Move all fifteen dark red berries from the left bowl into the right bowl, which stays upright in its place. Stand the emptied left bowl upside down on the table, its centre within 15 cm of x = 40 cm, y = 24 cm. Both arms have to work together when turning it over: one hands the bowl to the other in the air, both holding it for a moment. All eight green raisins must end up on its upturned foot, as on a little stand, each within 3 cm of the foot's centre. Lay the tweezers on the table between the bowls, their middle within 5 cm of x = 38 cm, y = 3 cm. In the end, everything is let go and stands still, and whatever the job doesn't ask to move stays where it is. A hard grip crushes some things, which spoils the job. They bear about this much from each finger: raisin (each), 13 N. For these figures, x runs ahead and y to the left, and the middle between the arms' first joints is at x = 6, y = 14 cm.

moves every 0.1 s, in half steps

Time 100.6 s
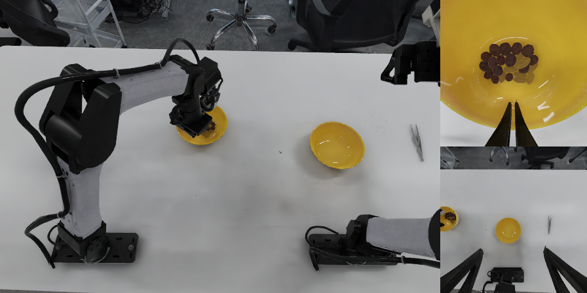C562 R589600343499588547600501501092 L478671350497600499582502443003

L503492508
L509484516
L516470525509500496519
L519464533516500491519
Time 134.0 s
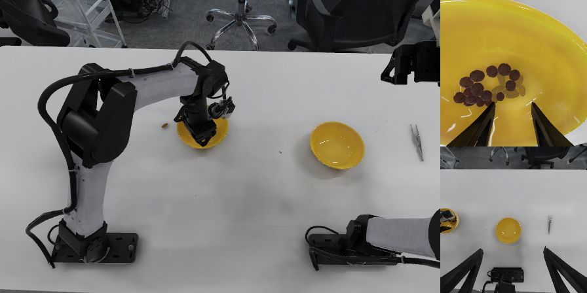C562 R589600343499588547600501501092 L482674349499600494555496416053

L499498506
L499498506
L501498504
L502498503
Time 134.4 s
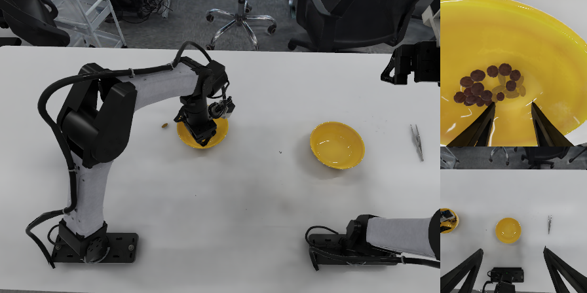C562 R589600343499588547600501501092 L482674349499600494556496417053

L502498503
L501498504
L502498503
hold
hold
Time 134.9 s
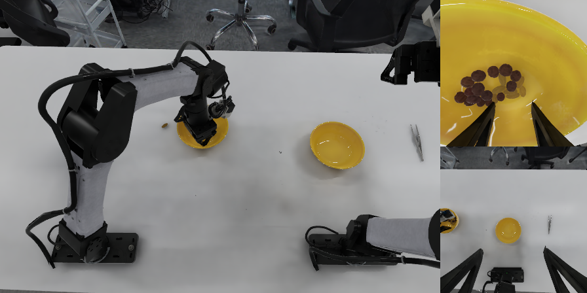C562 R589600343499588547600501501092 L483674349499600494556496417053

hold
hold
L500500500498500501522
L500500500498500501522
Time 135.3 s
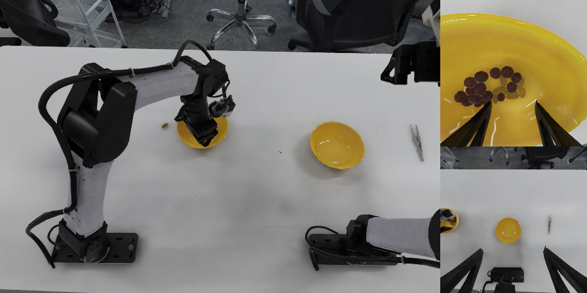C562 R589600343499588547600501501092 L483674350499600495556496417069

L498500497498500501510
L495504494
L495504494
L495504494
L499492498500500500500
L500480500503502498500
